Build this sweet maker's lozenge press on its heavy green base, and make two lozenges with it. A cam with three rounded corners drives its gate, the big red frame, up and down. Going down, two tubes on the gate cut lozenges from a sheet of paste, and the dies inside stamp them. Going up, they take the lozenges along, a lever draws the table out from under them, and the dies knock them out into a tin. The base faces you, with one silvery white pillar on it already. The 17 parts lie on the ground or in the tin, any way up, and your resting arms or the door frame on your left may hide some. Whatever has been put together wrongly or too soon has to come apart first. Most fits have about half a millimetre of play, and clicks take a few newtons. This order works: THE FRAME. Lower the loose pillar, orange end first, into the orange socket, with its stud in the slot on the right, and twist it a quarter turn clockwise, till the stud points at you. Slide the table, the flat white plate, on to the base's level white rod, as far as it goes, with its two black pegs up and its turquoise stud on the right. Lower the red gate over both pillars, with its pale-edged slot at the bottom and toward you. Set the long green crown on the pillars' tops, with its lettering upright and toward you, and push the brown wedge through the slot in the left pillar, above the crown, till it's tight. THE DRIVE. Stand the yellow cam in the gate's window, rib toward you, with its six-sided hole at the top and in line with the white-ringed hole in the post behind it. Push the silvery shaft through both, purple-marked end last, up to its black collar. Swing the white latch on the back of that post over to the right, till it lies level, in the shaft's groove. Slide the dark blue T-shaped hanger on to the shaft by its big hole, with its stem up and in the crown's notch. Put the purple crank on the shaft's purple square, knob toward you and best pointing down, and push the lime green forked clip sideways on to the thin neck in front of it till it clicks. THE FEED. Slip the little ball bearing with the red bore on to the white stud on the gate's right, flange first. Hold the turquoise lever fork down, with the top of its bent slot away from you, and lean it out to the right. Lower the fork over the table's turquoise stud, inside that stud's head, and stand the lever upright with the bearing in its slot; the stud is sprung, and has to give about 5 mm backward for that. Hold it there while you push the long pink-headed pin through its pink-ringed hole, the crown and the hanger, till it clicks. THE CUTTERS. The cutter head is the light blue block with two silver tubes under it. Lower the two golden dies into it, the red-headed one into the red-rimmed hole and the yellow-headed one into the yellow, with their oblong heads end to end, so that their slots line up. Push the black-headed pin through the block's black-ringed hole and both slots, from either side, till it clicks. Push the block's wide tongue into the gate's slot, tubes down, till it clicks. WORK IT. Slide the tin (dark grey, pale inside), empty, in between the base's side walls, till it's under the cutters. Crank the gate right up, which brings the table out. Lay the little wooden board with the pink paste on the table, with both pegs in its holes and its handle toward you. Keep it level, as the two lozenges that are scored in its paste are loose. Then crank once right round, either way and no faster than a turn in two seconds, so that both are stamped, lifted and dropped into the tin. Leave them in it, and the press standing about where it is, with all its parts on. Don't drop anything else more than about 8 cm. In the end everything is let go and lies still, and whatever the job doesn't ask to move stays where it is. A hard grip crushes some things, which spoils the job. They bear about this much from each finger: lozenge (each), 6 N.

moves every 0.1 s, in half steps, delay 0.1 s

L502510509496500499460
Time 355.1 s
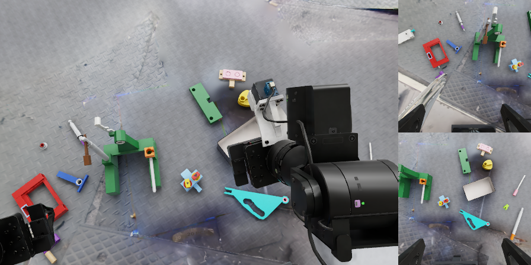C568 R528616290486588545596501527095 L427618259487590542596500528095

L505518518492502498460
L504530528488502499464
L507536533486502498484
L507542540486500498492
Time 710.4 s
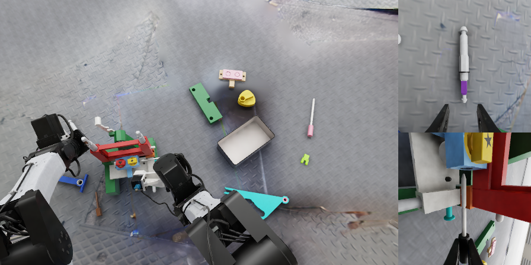C568 R477696309468568566489428568012 L406704323484588545578484561036

hold
hold
hold
hold
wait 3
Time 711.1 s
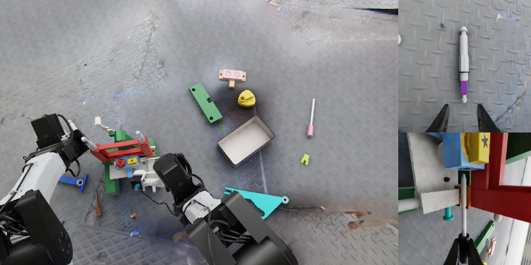C568 R477695309467567566490428568012 L406704323484588545578484561036

hold
R500500500
R498498501501504498490
hold
R497496503
R498494506
R500494508
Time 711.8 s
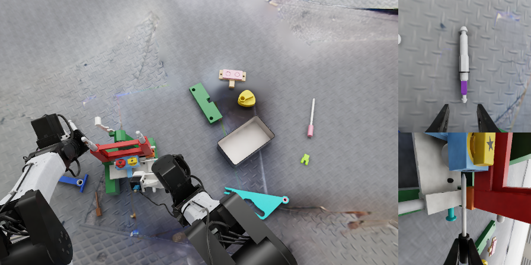C568 R476696308468568566489428569012 L406704323484588545578484561036

R498494508
R498492508
R498494508
R498496506
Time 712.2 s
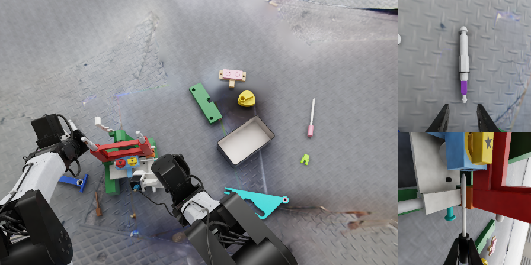C568 R476695309469568567490428569012 L406704323484588545578484561036

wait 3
R500500500
R498500499
R496500501
R494500500
R494500498
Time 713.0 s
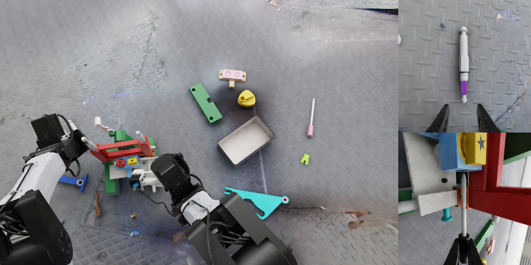C568 R476694309469567567490427568012 L406704323484588545578484561036

R493504496
R491506493
R489504495
R487504494
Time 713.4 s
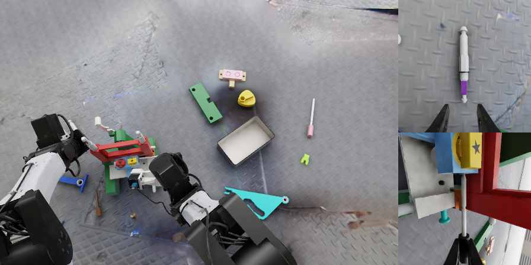C568 R476694310470567568491427568012 L406704323484588545578484561036

R487504494
R483504493
R483504493
R485504494498494501490
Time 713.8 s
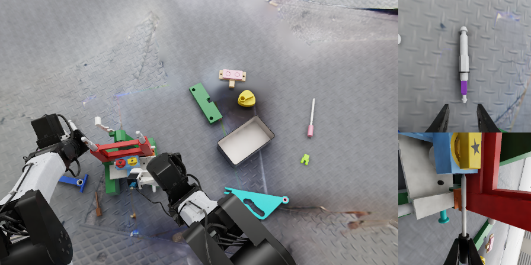C568 R475694310472567569491427568012 L406704323484588545578484561036

R485504494499494504490
R483504493499492504490
R485504494499494504490
R485504494499494504490
R485504494499494504490
R487504494499494502490
R487504494499494502490
R487502494499494504490
R487502494499494502490
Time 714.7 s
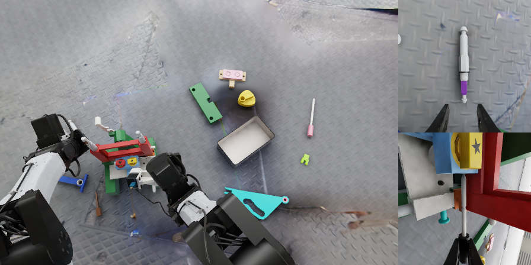C568 R475694310472567569491427568012 L406704323484588545578484561036

R487502494499494502490
R487500494499494502490
R487500494498494501490
R487500494498494501490
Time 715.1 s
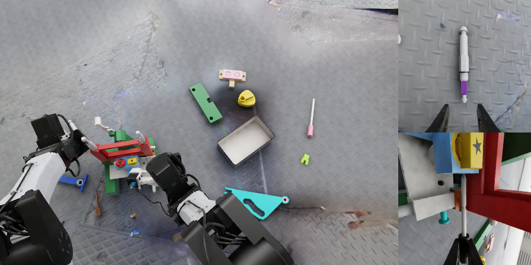C568 R475694310472567569491427568012 L406704323484588545578484561036

R487500494499494502490
R489500495498494501490
R489500495498494501490
R489500495499494502490
R489500495499494502490
R497500497498496501490
R502500499
R510500501498498499490
R516500502499500498490
R516500502
R518500501
R522502502
R525504501
R529506500
R529504500
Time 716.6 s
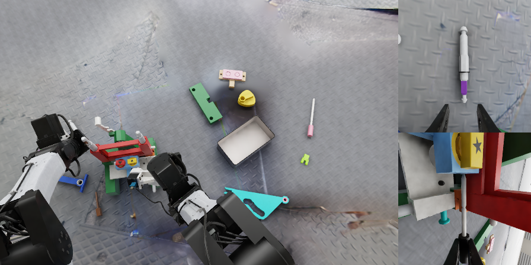C568 R475694310471567568490427568012 L406704323484588545578484561036

R529504500
R525504501
R523504500
R521504500
R517504499
R517504499
R519504499499504496490
R519504499
R519504499
R517504499
R517504499
R517504499
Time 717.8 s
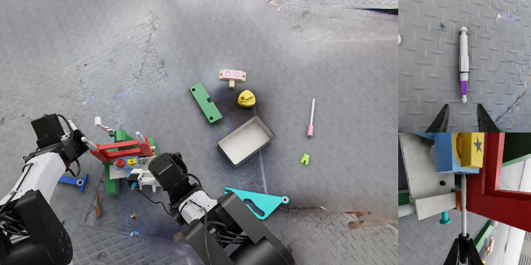C568 R475695310470567568490427568012 L406704323484588545578484561036

R516502501
R515500504501504496490
R515498506501506496490
R515498506501506496490
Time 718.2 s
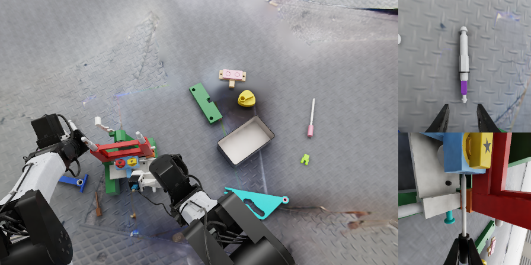C568 R475695309469568567489428568012 L406704323484588545578484561036

R515498506501506496490
R513498506501506496490
R511498505501506496490
R510500503
R507500504
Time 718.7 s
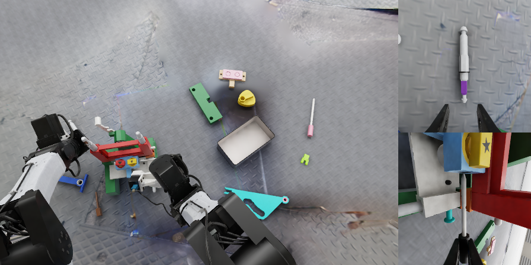C568 R476695308470568567489428569012 L406704323484588545578484561036

R505498504
hold
hold
hold
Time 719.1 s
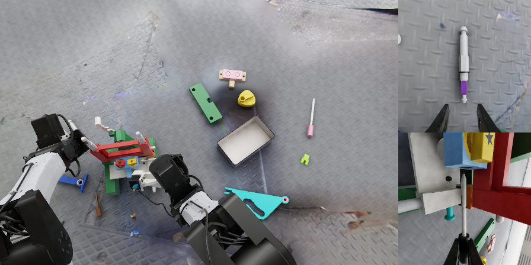C568 R477695309471568567489428569012 L406704323484588545578484561036

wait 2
L480472490495506505500
L462444481491514508500
L459406468488524511500
L460370457489528516500
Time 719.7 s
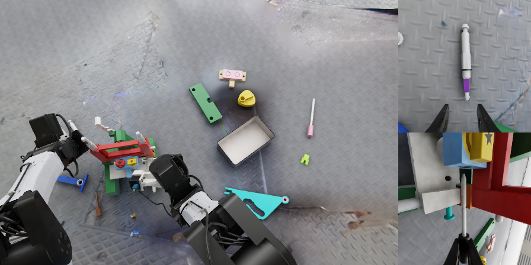C568 R477695309472568567489428568012 L404703321484589542580487559036

L485350450487532515500
L511352447485536515500
L534370439482538512500
L548388426478538510500
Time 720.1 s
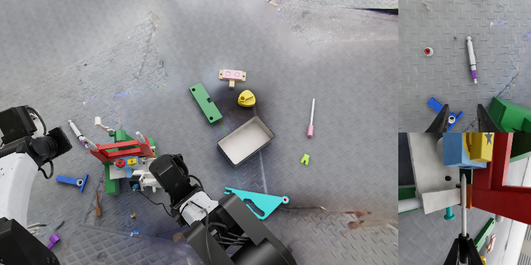C568 R477695309472568567489428568012 L401682315483590541588495548036

L563402418476536510500
L572408415476536510500
L584420410474536509500
L588432404473536509500
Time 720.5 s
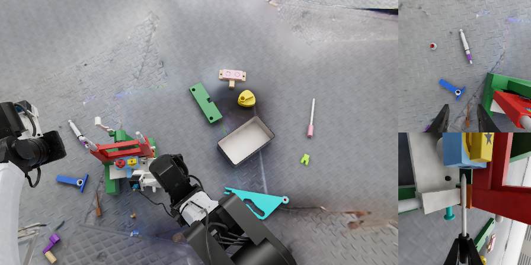C568 R477695309472568567489428568012 L409664306485591538594502533036

L581452407473532509500
L572470415475530507500
L558482427477524508500
L544490442481520507500
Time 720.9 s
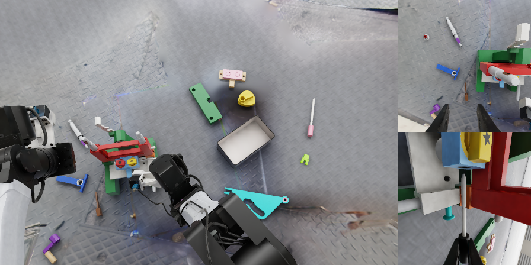C568 R477695309471568567489428568012 L422654295487594532598508517036

L534504460484518506500
L529512473486516506500
L526518482488514507500
L523516486490512505500
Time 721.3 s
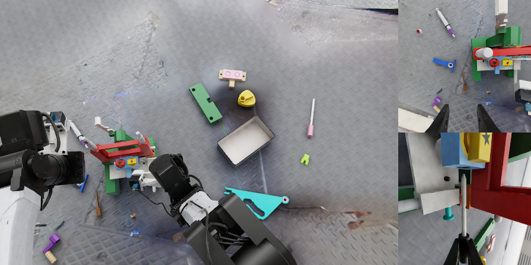C568 R477695309471568567489428568012 L428654291487595528599511508036

L518514487492510506500
L515512490493508504500
L515512492495508505500
L514510494495508505500
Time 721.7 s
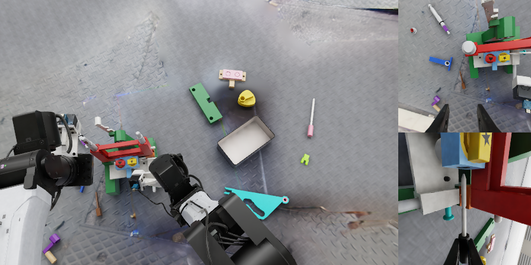C568 R477695309471568567489428568012 L431656290487596525599512504036

L510510493495508505500
L506506493496506505500
L502506494497504503500
L500504494
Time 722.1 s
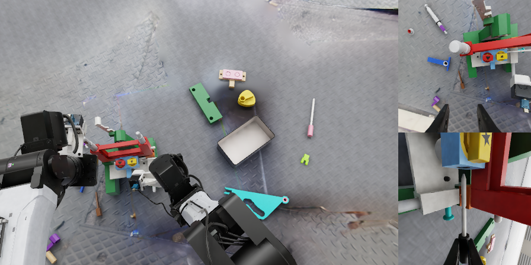C568 R477695309471568567489428568012 L433657290487596524599513501036

L499502496
L499502496
L500502494
L501502496
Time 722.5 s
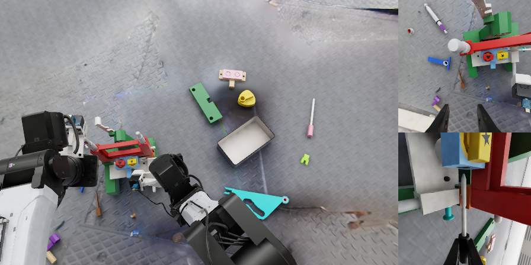C568 R477695309471568567489428568012 L433658290487596524599514500036

hold
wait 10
R499500498501498502490
R499500496501498504490
R502498494502496507490
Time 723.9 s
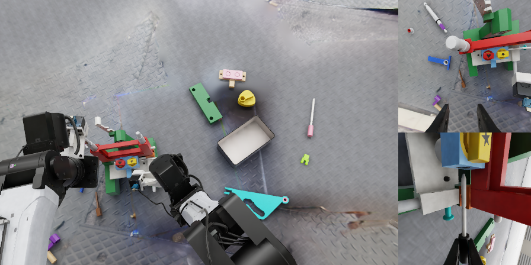C568 R476695309471568568489428568012 L433658289486596524599514500036

R503500490500496508490
R503502488500496508490
R504504487498494508490
R501504488498496506490
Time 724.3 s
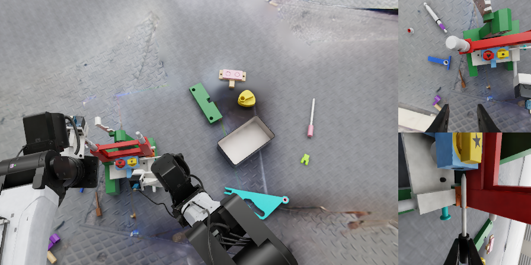C568 R476694309469566568491426567012 L433658289486596524599514500036

R503506490
R502506492
R503508490
R503508490
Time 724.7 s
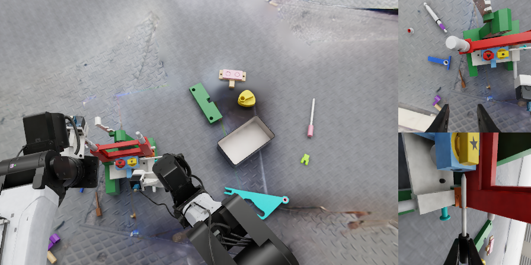C568 R476694309467565568492426567012 L433658289486596524599514500036

R505508491
R502504494
hold
hold
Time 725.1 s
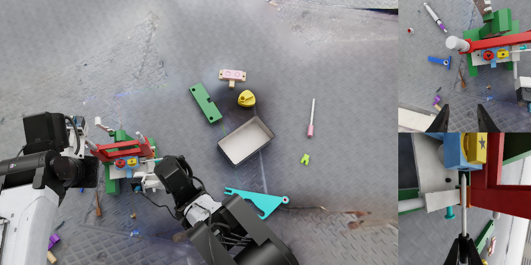C568 R477695308466566567491427568012 L433658289486596524599514500036

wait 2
R498500499500498500490
R496500499
R494500498
R496500499
hold
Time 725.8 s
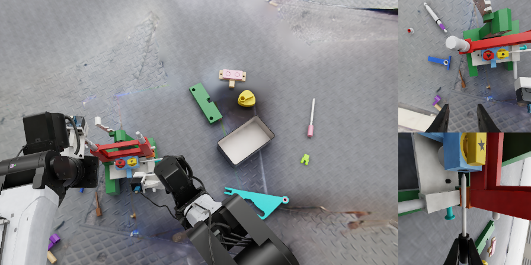C568 R476694307466566567492427568012 L433658289486596524599514500036

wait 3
R496500499
R496500501
R496500501
R496500501
R494500500
R493500502
R492500500
R491500502
R489500501
R491500502
R491500504
R491502504
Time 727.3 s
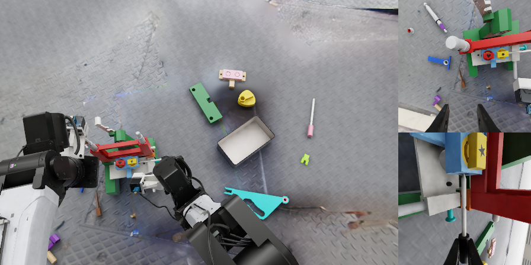C568 R476694307465566567491427568012 L433658289486596524599514500036

R493502504
R495504503
R495504503
R495504503
R495504503
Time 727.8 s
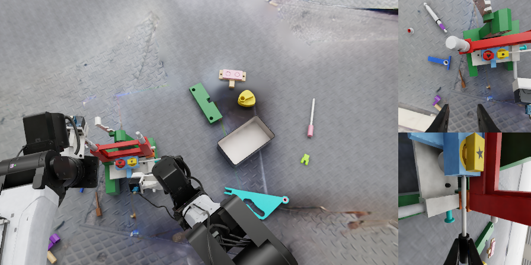C568 R475694307465566567491427567012 L433658289486596524599514500036

R496504501
R498504501
hold
hold
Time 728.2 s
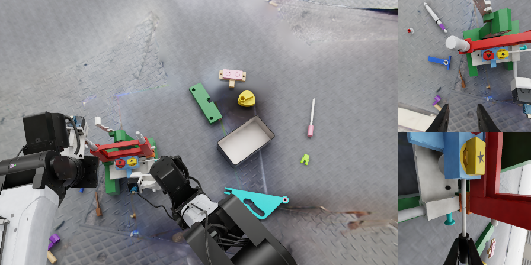C568 R474694307466566567491427568012 L433658289486596524599514500036

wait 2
R498500499
R494500498
R492500498
R488500499
R490500499
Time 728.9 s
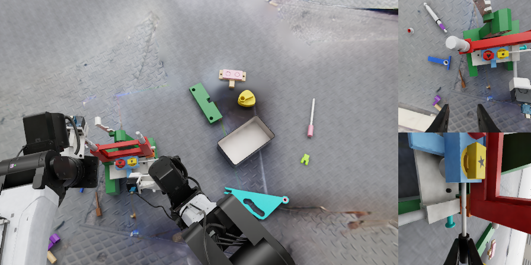C568 R473694307465566567491427568012 L433658289486596524599514500036

R490500497
R492500498
R492500498
R490500497
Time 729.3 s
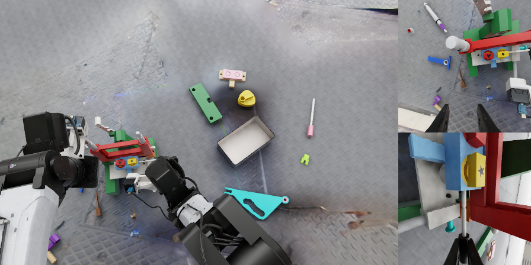C568 R472694307465566567491427567012 L433658289486596524599514500036

R490500497
R490500497
R490500497500500500490
R494500498
